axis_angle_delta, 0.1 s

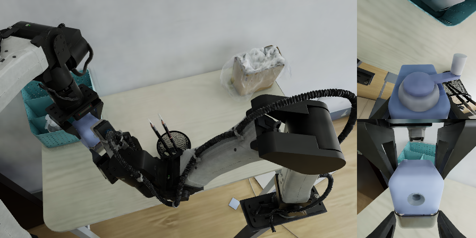R 217 109 145, 79 54 -29, 56 -83 -2, 55. L 259 138 170, -18 -11 -98, 57 -82 -1, 57. Camera -122 2 740, 52 -13 -84, -23 -97 0

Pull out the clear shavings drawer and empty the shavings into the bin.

right position: -1.4 -1.6 0.3; rotation: -0.45 0.04 -0.89 1.1; gripper: 4.4
left gripper: 4.5
